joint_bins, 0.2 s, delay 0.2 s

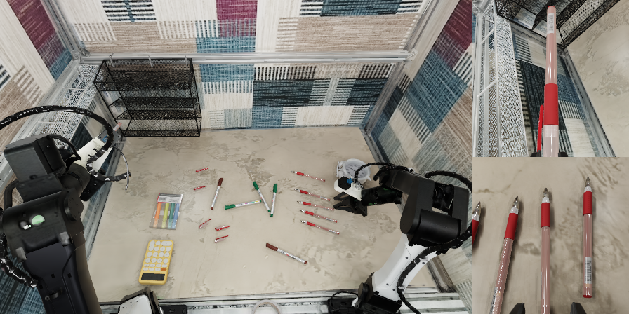R joints -22 108 65 -51 -47 -98, 330 -310 55, 22 70 -68, 95 -30 0, 31. L joints 22 61 99 -67 5 59, 253 385 430, 83 24 -51, -25 -65 -72, 12. Camera -113 56 880, 63 -1 -78, -3 -100 -1

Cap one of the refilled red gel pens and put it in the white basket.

128 128 128 128 128 128 86 143 135 135 127 134 133 0
